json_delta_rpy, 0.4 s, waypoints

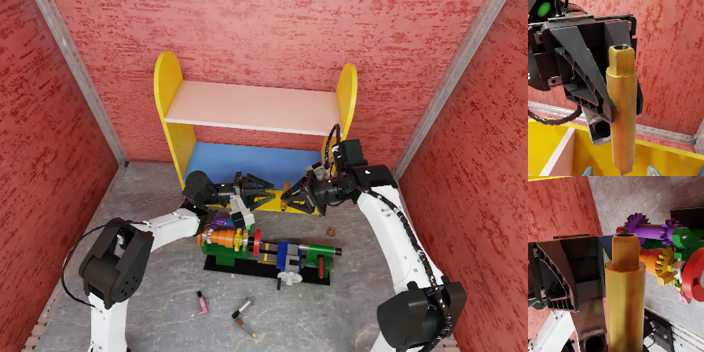R 364 -91 313, 14 83 -55, -22 -51 -83, 18. L 395 -49 302, 0 -99 16, -18 -16 -97, 32. Camera -60 -33 882, 66 0 -75, 4 -100 3

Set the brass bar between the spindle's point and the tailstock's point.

{"right": {"position": {"x": 0.0, "y": 0.0, "z": -0.1}, "rotation": {"roll": -0.2, "pitch": 0.0, "yaw": -0.1}, "grip": 0.00}, "left": {"position": {"x": 0.0, "y": -39.1, "z": 3.8}, "rotation": {"roll": 0.3, "pitch": 0.6, "yaw": -0.8}, "grip": 0.34}}
